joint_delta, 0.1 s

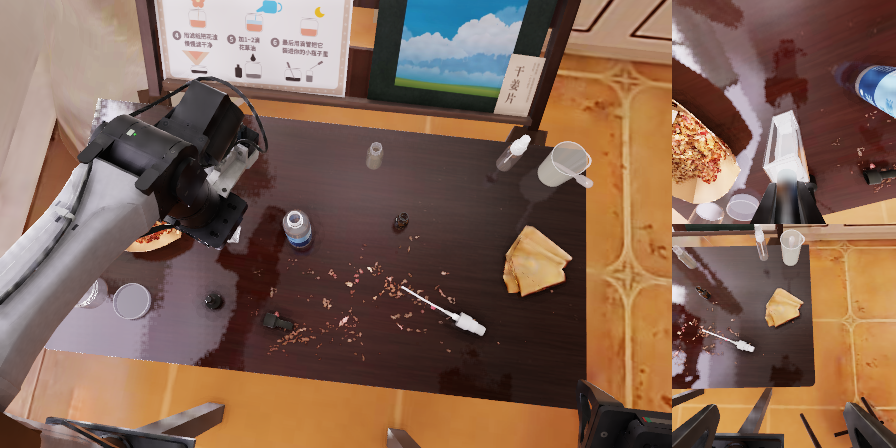R joints -53 59 76 -84 -27 -48, 178 -335 258, 56 2 -83, 1 -100 -1, 92. L joints -17 103 84 -68 0 4, 326 130 98, 3 -1 -100, -36 -93 -1, 14. Camera 179 -53 760, 24 3 -97, 14 -99 0

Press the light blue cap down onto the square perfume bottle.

L500516513487499500493
